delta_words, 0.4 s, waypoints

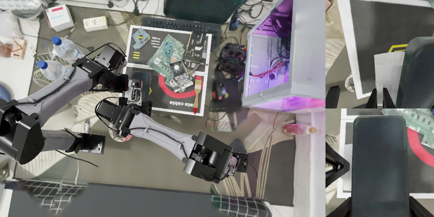R -91 748 107, 7 87 49, 99 -1 -12, 77. L -148 763 166, 31 95 -5, 94 -31 -11, 9. Camera 1028, 1 99 10, 100 -1 0

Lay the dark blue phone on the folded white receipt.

R left 1 down 25 near 2 tipaway 0 close 11 L right 7 down 18 cw 1 tipright 2 close 9
